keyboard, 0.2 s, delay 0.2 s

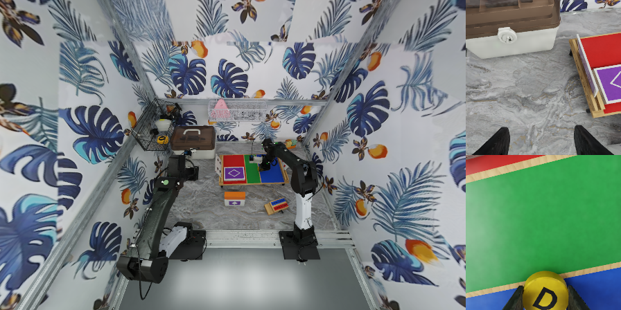R 203 813 538, -25 97 4, 18 0 98, 39. L -215 629 408, 7 69 73, 100 1 -10, 60. Camera 899, 1 78 63, 100 -1 0

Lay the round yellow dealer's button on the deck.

R> d1 r12 s8 k2 e1 l1 x39
